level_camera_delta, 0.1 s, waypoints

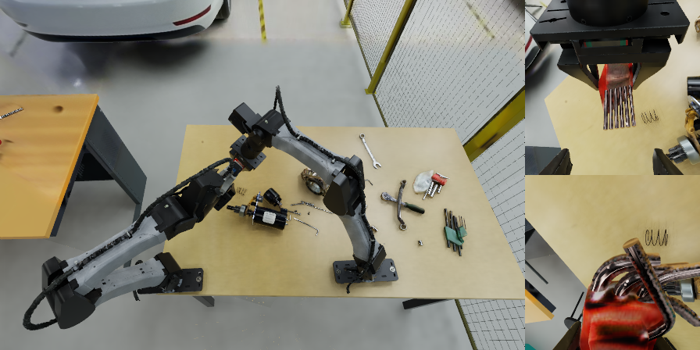R -70 769 506, -41 91 8, 73 38 -56, 45. L -110 721 420, 26 54 80, 72 45 -53, 60. Camera 957, 1 86 52, 100 -1 0

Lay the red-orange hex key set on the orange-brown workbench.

R498492503502500503455 L500500499499500499499
